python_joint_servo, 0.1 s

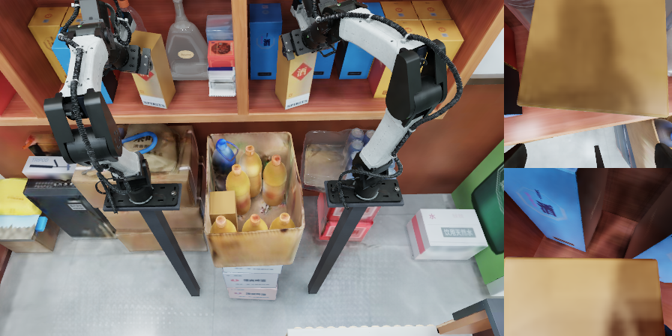R joints 27 85 76 -43 4 4, 361 -142 210, 58 22 -78, 36 -93 1, 93. L joints 10 66 63 -51 12 16, 304 327 208, 60 -11 -79, -18 -98 1, 94. Camera -482 6 868, 55 0 -84, -2 -100 -1
right.servo_j([0.464, 1.482, 1.332, -0.749, 0.066, 0.068])
right.gripper.move(0.093)
left.servo_j([0.177, 1.152, 1.098, -0.883, 0.217, 0.277])
left.gripper.move(0.094)

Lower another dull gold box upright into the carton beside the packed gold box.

right.servo_j([0.470, 1.516, 1.352, -0.742, 0.071, 0.085])
right.gripper.move(0.094)
